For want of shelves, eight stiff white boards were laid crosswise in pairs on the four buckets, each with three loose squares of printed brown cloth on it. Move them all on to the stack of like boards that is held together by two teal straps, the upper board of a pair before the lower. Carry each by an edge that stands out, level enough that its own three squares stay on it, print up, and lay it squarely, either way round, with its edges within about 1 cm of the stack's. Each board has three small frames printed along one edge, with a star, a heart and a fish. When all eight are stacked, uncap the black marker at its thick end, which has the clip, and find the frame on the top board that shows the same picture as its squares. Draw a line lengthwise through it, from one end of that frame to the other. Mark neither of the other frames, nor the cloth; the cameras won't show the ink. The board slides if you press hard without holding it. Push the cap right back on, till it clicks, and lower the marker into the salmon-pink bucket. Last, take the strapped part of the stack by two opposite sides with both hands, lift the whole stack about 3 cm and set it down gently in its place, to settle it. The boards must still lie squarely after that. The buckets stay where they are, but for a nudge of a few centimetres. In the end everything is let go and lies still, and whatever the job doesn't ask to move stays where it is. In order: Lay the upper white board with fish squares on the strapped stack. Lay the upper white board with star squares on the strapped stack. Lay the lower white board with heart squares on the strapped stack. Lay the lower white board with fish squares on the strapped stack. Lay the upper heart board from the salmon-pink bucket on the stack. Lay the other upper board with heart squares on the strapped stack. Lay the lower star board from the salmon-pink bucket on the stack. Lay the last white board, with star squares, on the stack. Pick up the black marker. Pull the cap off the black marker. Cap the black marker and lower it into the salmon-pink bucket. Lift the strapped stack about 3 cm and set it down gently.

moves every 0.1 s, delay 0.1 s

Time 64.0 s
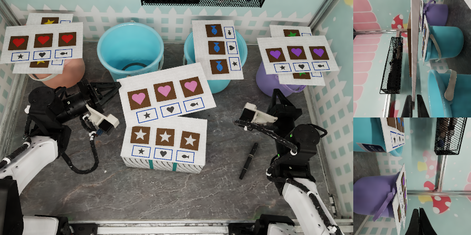C565 R582658347498501600500400501000 L469657345588498548500600504002

L505518477497518501498
L504516480497514500498
L503519483497512500498
L501522487495510500498
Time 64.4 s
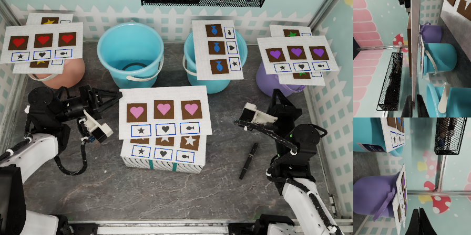C565 R582658347498501600500400501000 L470661339595498532500600506002

L501518488494508500498
L500513490495505500498
L500512491494504500498
L500514493493504500498
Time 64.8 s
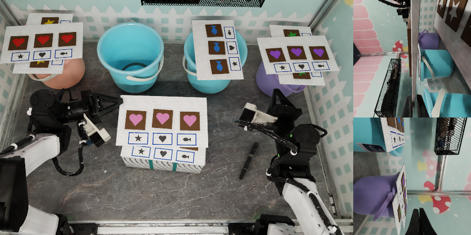C565 R582658347498501600500400501000 L470665337597499525500600507002

L500516494493504500498
L500517494492504500498
L500514494493503500498
L500511495493502500498
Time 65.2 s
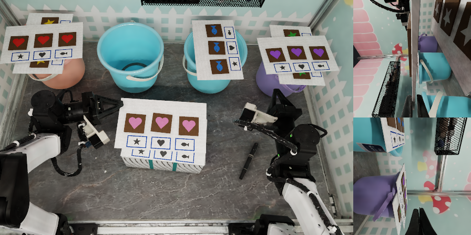C565 R582658347498501600500400501000 L470667336598499521500600506002

L500509496493501500498
L500509497493500500498
L500509497493500500498
L500509498493500500498
